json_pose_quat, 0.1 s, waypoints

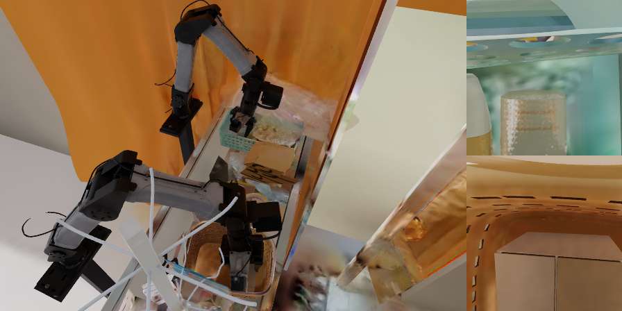R 448 -169 39, 23 -21 -95, -94 -29 -16, 57. L 257 292 19, -11 -32 -94, -99 9 8, 42. Camera 519 -435 820, -24 60 -77, 93 37 0
{"right": {"position": [0.448, -0.169, 0.039], "rotation": [0.015, 0.788, -0.595, 0.158], "gripper": 0.057}, "left": {"position": [0.257, 0.292, 0.019], "rotation": [0.152, 0.671, -0.721, 0.083], "gripper": 0.042}}

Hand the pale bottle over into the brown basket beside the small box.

{"right": {"position": [0.447, -0.168, 0.038], "rotation": [0.020, 0.789, -0.594, 0.156], "gripper": 0.049}, "left": {"position": [0.257, 0.293, 0.019], "rotation": [0.148, 0.673, -0.721, 0.081], "gripper": 0.040}}
